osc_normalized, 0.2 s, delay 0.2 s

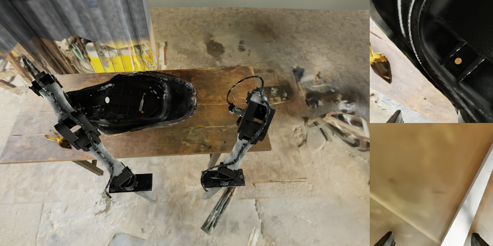R 294 -391 13, -4 -3 -100, 74 -67 -1, 76. L 316 493 173, 5 11 -99, 54 -84 -7, 56. Camera -184 -27 989, 46 -2 -89, -5 -100 0

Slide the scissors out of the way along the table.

[-0.054, 0.051, -0.003, 0.007, 0.016, 0.093, -0.64, 0.053, -0.178, 0.029, 0.020, -0.019, -0.118, -0.10]
